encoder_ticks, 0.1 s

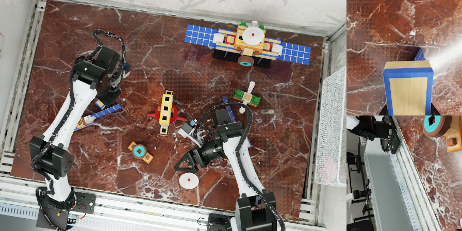R joints 20 98 68 -77 -59 -32, 188 -82 163, -43 76 -49, 42 -31 -85, 82. L joints -16 117 110 -83 0 17, 373 199 148, 0 -1 -100, -54 -84 1, 31. Camera 126 -62 1361, 17 3 -98, 15 -99 0
2275,3167,2825,1167,1375,1687,82,1870,3376,3299,1099,2053,2245,31

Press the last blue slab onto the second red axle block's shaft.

2275,3167,2825,1167,1375,1687,82,1939,3199,3094,1141,2053,2489,0
